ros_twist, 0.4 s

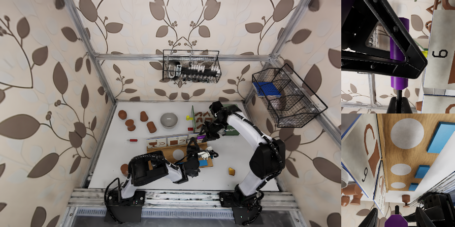R 288 -119 176, -9 48 -87, -98 -19 -1, 45. L 272 -63 176, 100 -9 3, 2 -5 -100, 5. Camera -124 55 898, 63 1 -77, 1 -100 -1

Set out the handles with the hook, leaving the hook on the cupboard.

right_twist: {linear: {x: 0.000, y: 0.000, z: -0.001}, angular: {x: 0.00, y: 0.00, z: 0.00}}
right_gripper: {position: 0.000}
left_twist: {linear: {x: 0.000, y: 0.000, z: 0.000}, angular: {x: 0.00, y: 0.00, z: 0.00}}
left_gripper: {position: 0.000}
